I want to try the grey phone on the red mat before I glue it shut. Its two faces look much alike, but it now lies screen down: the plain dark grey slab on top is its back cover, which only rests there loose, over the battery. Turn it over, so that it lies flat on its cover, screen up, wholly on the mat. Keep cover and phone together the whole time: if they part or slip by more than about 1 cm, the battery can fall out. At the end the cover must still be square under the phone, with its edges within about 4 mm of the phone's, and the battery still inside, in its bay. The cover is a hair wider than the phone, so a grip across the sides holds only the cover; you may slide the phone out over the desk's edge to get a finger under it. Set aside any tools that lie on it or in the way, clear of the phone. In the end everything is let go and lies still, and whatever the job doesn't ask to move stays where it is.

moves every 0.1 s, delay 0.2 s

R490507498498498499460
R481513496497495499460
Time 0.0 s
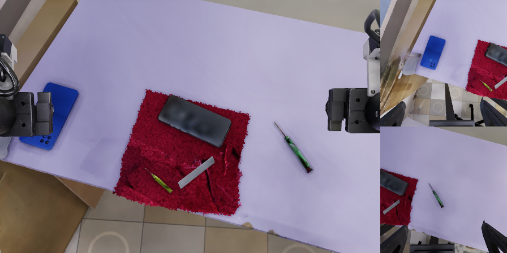C569 R569662322501588548600499501092 L429665320501589546600499500092

R472519494496493498460
R470518493497493497470
R470516492498494497482
R471517493498495497500
R471518493498495497500
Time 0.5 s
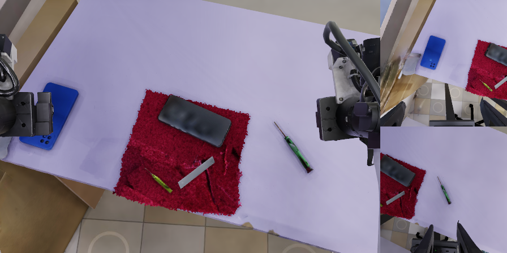C569 R556671320496592540599498515024 L429665320501589546600499500092

R470519493498495497500
R470519493498495497500
R470519493498495497500
R470519494497495497500
R470521495497495497500
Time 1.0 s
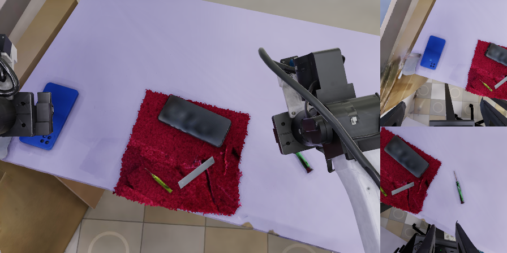C569 R541681317494594532596496528023 L429665320501589546600499500092

R469524496496495496500
R469525495495495496500
R468525496495495496500
R468525496496495497500
R468525496496494497500
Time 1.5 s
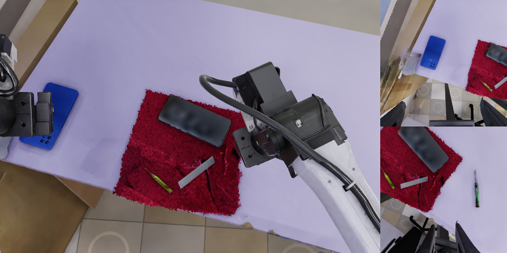C569 R527690314494597524591495541023 L429665320501589546600499500092

R468525495496494497500
R467525495495493497500
R467525495495493497500
R466525495495493497500
R464524495495493498500
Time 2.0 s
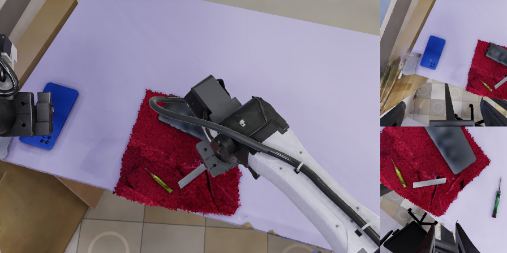C569 R512701312496599516585495552023 L429665320501589546600499500092

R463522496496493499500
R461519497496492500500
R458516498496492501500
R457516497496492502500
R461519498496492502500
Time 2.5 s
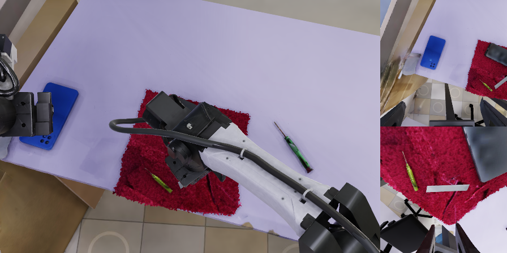C569 R500713309501600507578495563023 L429665320501589546600499500092

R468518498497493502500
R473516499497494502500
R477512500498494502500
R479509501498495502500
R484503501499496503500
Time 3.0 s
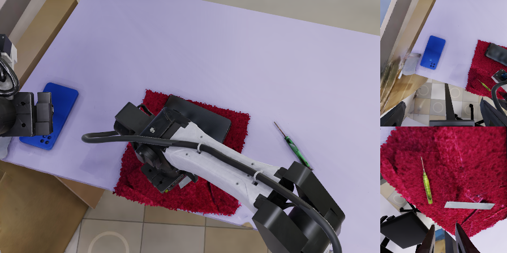C569 R490722307503600501573497568023 L429665320501589546600499500092

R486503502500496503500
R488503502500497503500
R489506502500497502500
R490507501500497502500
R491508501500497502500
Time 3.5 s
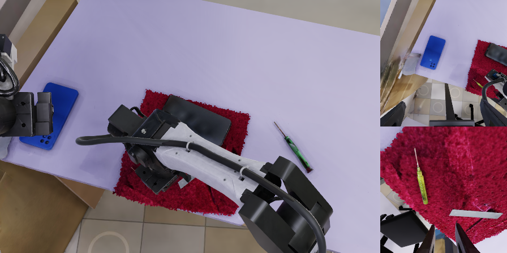C569 R488725307503600500571498571023 L429665320501589546600499500092

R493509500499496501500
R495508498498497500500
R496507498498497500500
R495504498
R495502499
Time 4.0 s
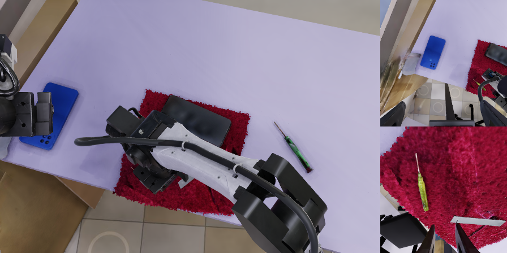C569 R486727308503600500569498572023 L429665320501589546600499500092

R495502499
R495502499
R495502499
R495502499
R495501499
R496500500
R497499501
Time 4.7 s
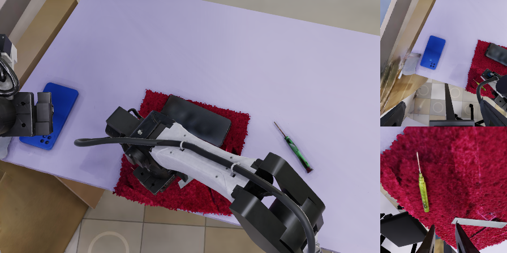C569 R486728308503600499568499573023 L429665320501589546600499500092

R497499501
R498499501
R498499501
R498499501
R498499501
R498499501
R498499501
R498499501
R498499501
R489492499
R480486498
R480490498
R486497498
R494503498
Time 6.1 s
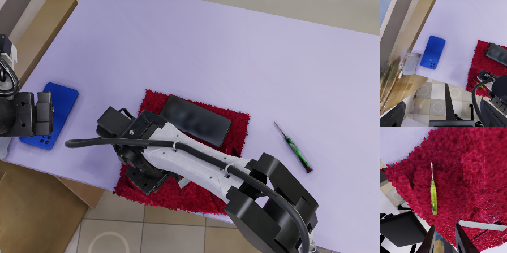C569 R481726308501600500566500575023 L429665320501589546600499500092

R496505498
R495504499500502500500
R494503499
R495501500
R496499501
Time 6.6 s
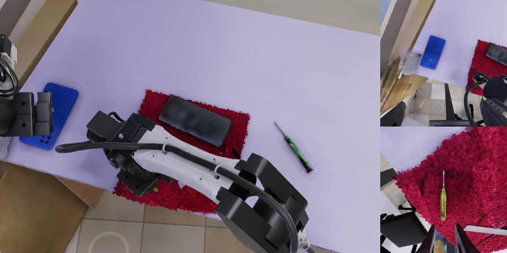C569 R478728306502600499566500575023 L429665320501589546600499500092

R498498502
R498498502
R499498502
R499499501
R499499501
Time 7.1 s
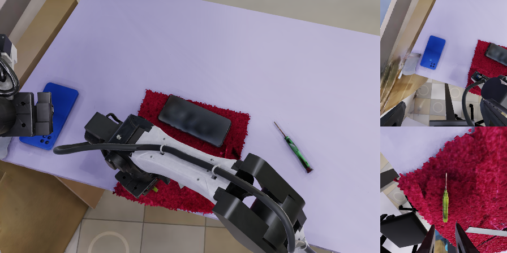C569 R477728306502600499567500574023 L429665320501589546600499500092

R499499501
hold
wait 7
R500507501
R500520501
R502527500
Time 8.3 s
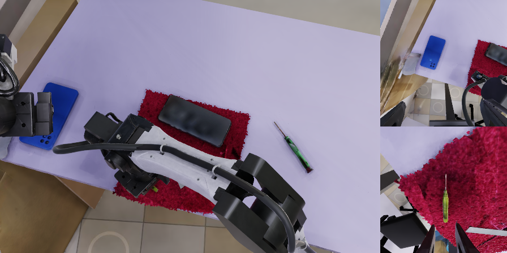C569 R476728307501600500567500574023 L429665320501589546600499500092

R509524495498501496500
R512516494497501495500
R510508495498501497500
R508506496
R508506496
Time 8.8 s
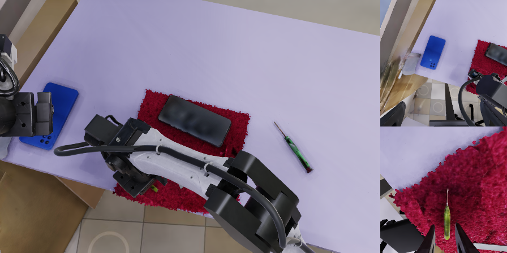C569 R475733308499600501568500573023 L429665320501589546600499500092

R509506495
R508506495
R509506495
R508506496
R508506496
R508506496
R508506496
R508506496
R507505496
R505503498
R503501499
hold
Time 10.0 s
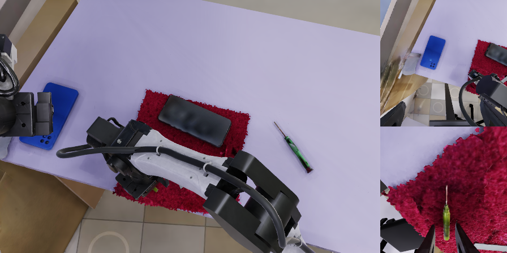C569 R476735307501600499568500573023 L429665320501589546600499500092

hold
R500500500500500500495
R500500500500500500495
R500500500500500500492
R500499501500500500492
R500500501500500500493
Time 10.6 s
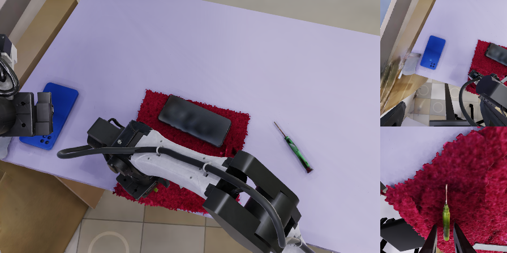C569 R477735307502600499568500573016 L429665320501589546600499500092

R499500500500500500495
R499500500500500500495
R500500501500500500495
R500500501500500500495
R500500500500500500495
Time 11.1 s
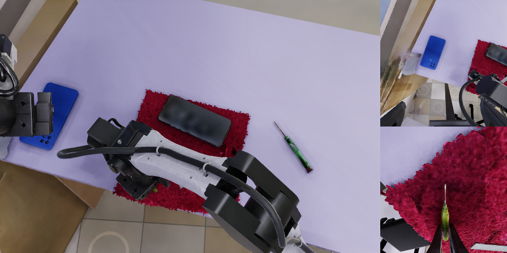C569 R477735307502600499568500573008 L429665320501589546600499500092

R495489503500500500506
R490479506
R490460509501498501500
R492447510502496503500
R509459507502492503500
R523474505502489504500
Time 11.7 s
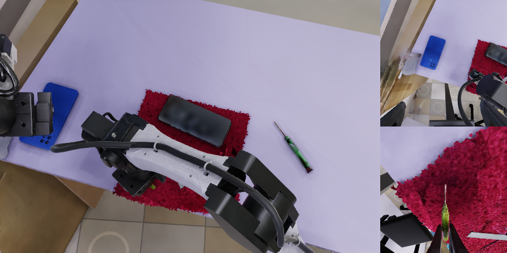C569 R476727307505600497568499574008 L429665320501589546600499500092

R538482503502487503500
R544485503502486503500
R543487502503485504500
R543488502502485504500
R529489502502488503500
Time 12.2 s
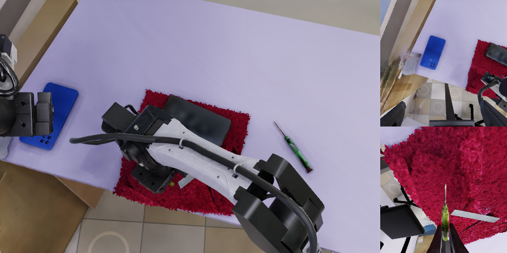C569 R489723307504600497558500581008 L429665320501589546600499500092

R528490502502488503500
R532492500502487503500
R542492500502487502500
R528490502503489503500
R527491502503488503500
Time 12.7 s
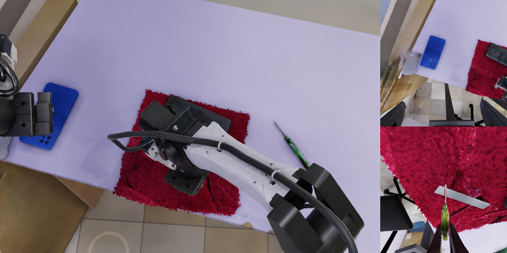C569 R503723306504600496549502587008 L429665320501589546600499500092

R533493501503487503500
R543494500502486502500
R528492502503489502500
R527494502503487502500
R533495501502487502500
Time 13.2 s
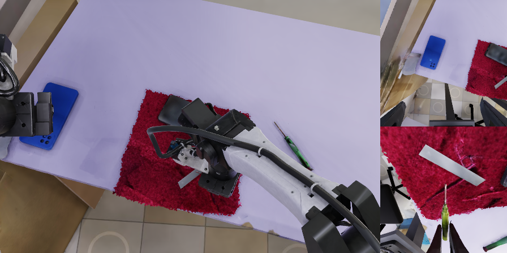C569 R517723305502600496539502592008 L429665320501589546600499500092

R543496500502486501500
R528494500503488502500
R528495499502486502500
R534496500502486501500
R542497499502485501500
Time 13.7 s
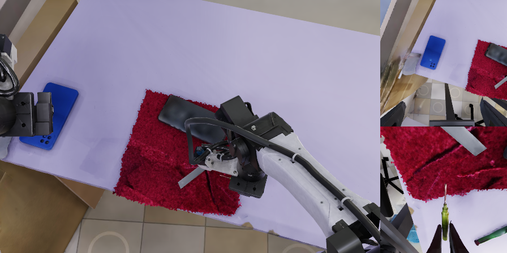C569 R530723304501600497527503596008 L429665320501589546600499500092

R538504499502484501500
R531510499502483501500
R524512499502484501500
R515512498502487500500
R507511499502490500500
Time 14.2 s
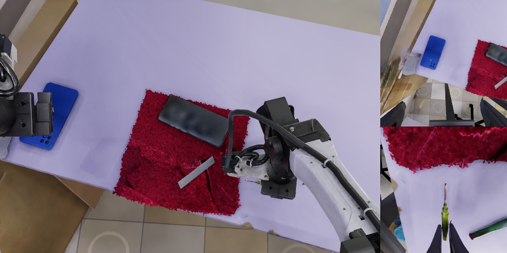C569 R544726304500600497516503599008 L429665320501589546600499500092

R503510499502493500500
R503508499501496500500
R503508499500497500500
R503506499
R503507498
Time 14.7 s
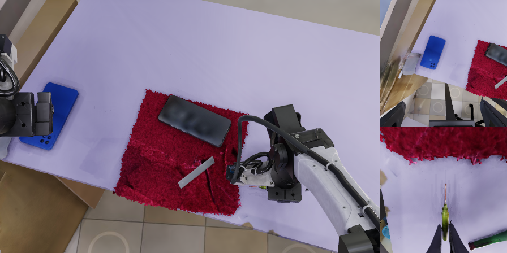C569 R546732304500600499507501600008 L429665320501589546600499500092

R503508499
R503509499
R503506498
R503503498
R502501499
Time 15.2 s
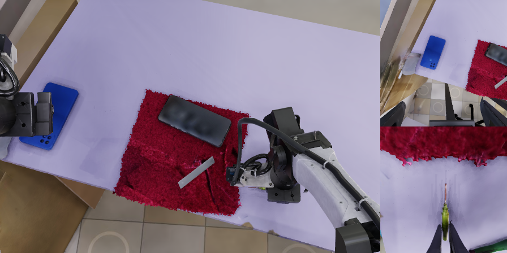C569 R546735304500600499506501600008 L429665320501589546600499500092

R502501499500499500533
R502500499500499500533
R502500499500499500517
R502500499
R502500499
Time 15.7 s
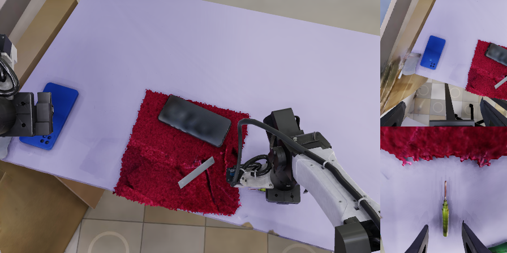C569 R546735304500600499506501600040 L429665320501589546600499500092

R502500499
R502500499
R502500499
hold
hold
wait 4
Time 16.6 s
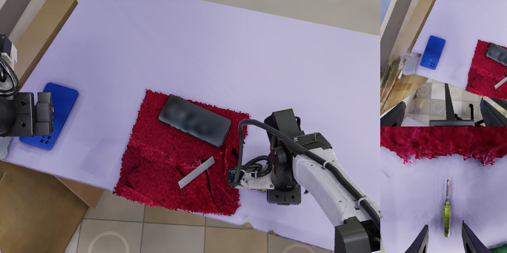C569 R547735303500600498505502600040 L429665320501589546600499500092

hold
hold
hold
hold
hold
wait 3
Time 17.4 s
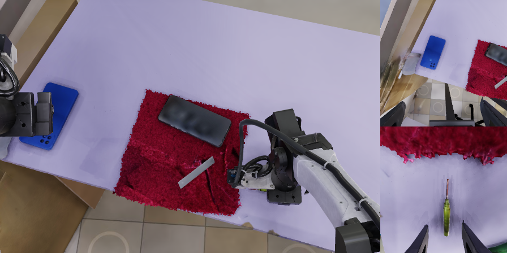C569 R547735303500600499505502600040 L429665320501589546600499500092

R499490505
R498480511
R496463516501497500500
R494450520503494500500
R481458518504489501495
R467469517504484501495
R473484510502487500492
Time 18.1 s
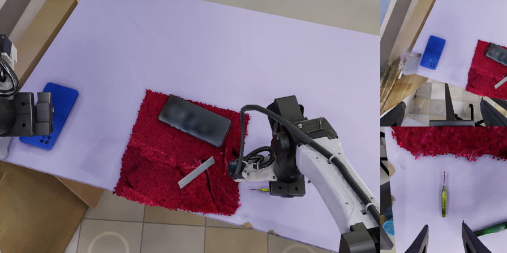C569 R545723307500600497501503600038 L429665320501589546600499500092

R470493507500487500492
R465499506499486499492
R461499507499485499492
R460499508500485499495
R458500509500485500500
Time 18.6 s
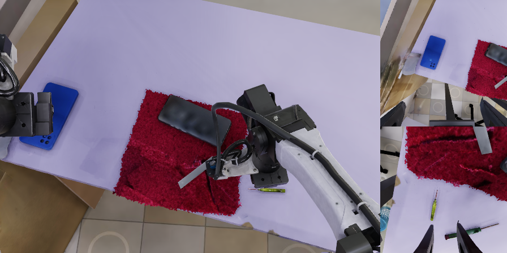C569 R532719309500600499480501598023 L429665320501589546600499500092

R460500508500486500500
R459500508500485499500
R457500508500485499500
R458500508500485499500
R465506507500486499500
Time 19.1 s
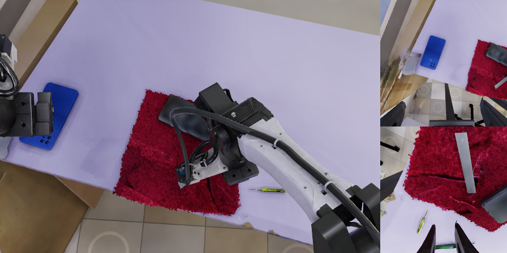C569 R516720311500600499461501592022 L429665320501589546600499500092

R472509505500487499500
R477511504500488499500
R478510505500489500500
R482506505500492500500
R487507504500493500500
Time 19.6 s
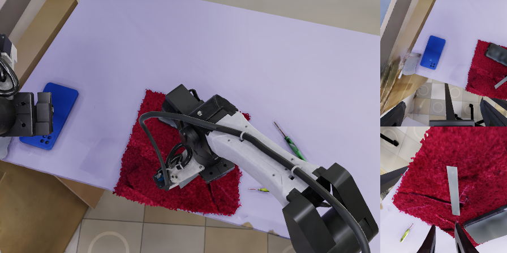C569 R507723312500600498448502585022 L429665320501589546600499500092

R489508504501494500500
R490510503500495500500
R492513500499495499500
R494514499499495498500
R495515497499495498500
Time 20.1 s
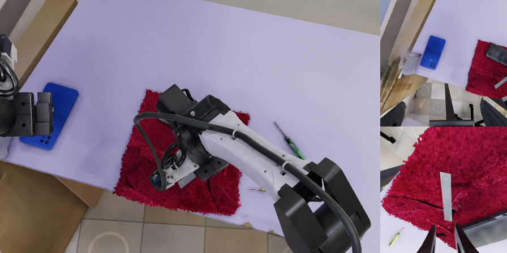C569 R504724314499600500443500582022 L429665320501589546600499500092

R497513496498496497500
R499511495497497497500
R499510496498498497500
R499509496498498497500
R499509496498498497500
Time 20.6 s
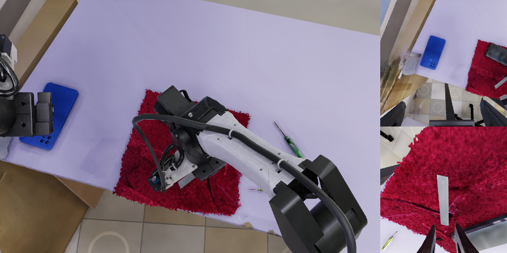C569 R503726315498600500441499581022 L429665320501589546600499500092

R498509496498498497500
R499509496498498497500
R499509496498498497500
R499509496498498497500
R499508496498498497500
R499508496498498497500
R499507497
R499505498
R499505498
R499505498
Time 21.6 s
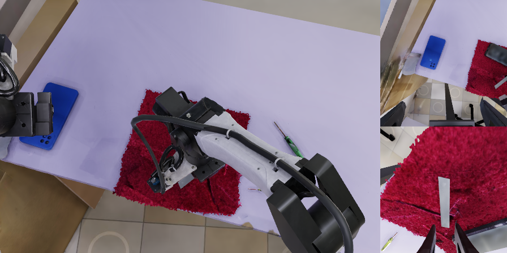C569 R503727314499600499440500580022 L429665320501589546600499500092

R499505498
R499504498
R500503499
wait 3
R500507501
R499518502500501500500
R500523501
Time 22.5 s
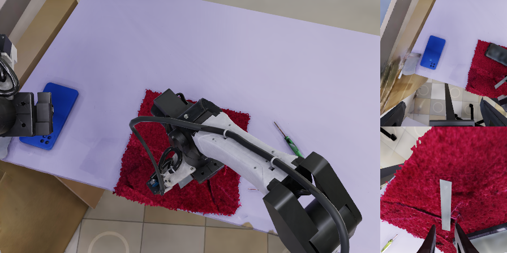C569 R503728314500600498440502580022 L429665320501589546600499500092

R503517498
R503508498
R501502500
hold
hold
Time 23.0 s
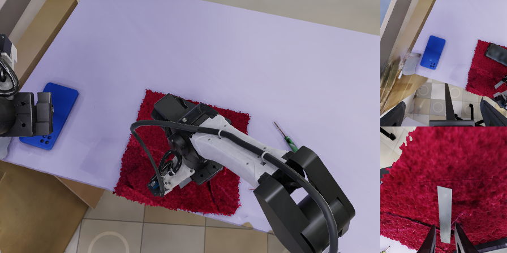C569 R502734314500600498440502580022 L429665320501589546600499500092

hold
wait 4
R500502500
R500505500
R500506500
R500505500
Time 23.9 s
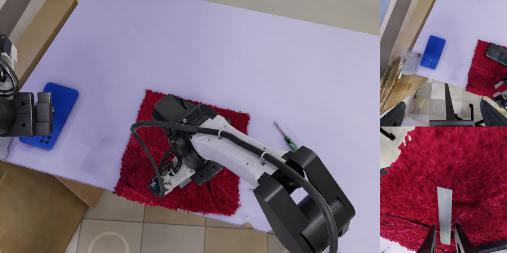C569 R502734314500600499440501580022 L429665320501589546600499500092

R500503500
hold
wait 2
R500500500500500500495
R500500500500500500495
R500500500500500500492
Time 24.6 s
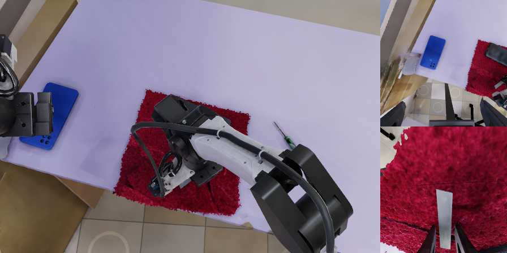C569 R502736314500600498440502580020 L429665320501589546600499500092

R500500500500500500492
R500500500500500500493
R500500500500500500494
R500500500500500500495
R500500500500500500506
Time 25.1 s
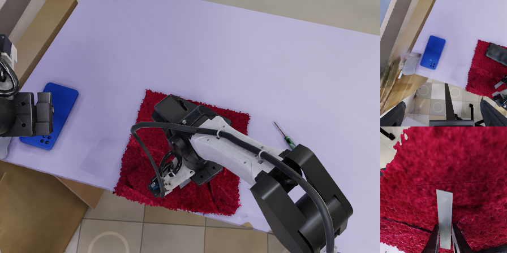C569 R502736314500600498440502580015 L429665320501589546600499500092

hold
hold
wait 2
R496489504
R493479508
R491465513
